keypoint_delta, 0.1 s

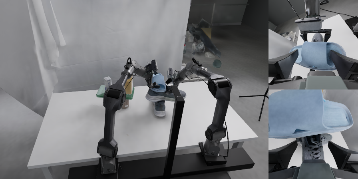R 231 721 1101, -58 79 20, 16 -13 98, 105. L 149 638 1064, 74 60 32, 8 39 -92, 100. Camera 932, 0 56 83, 100 0 0

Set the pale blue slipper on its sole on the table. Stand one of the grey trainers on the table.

R496506499501499508500501493 L501501502501497509499500496
